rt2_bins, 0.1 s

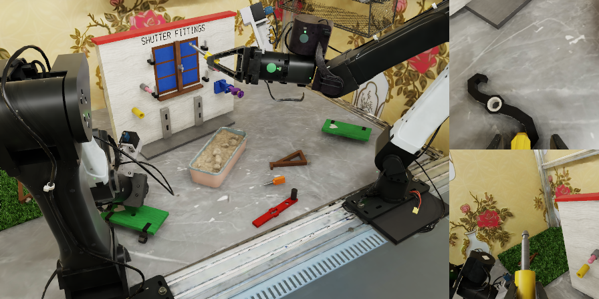R 256 -9 295, 50 86 9, 85 -47 -26, 14. L 275 179 27, 58 -50 -65, -65 -76 0, 38. Camera -355 291 545, 73 -39 -56, -47 -88 0

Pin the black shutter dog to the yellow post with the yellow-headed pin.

0 128 128 128 128 128 128 255 128 128 128 128 128 128 149
